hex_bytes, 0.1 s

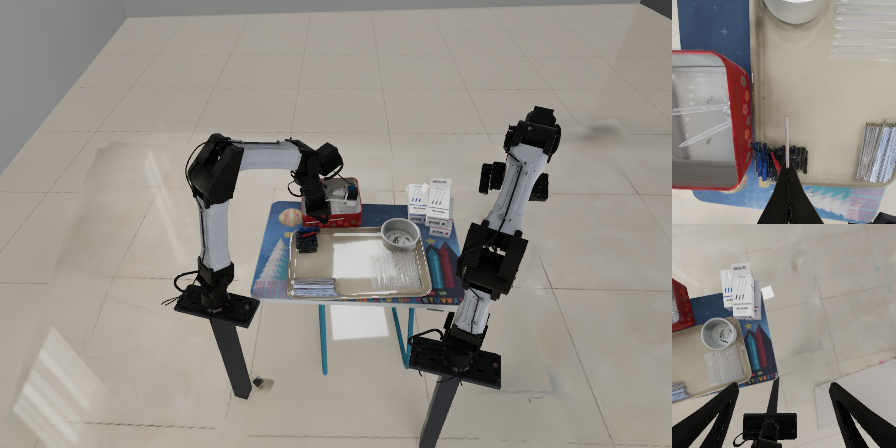R 398 641 796, 14 87 46, 97 -2 -26, 95. L -34 853 936, 23 97 6, 8 4 -100, 1. Camera 953, 0 68 73, 100 0 0

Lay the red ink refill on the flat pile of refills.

8008008008008008000007DA8B97ED7F87FC80EFFF
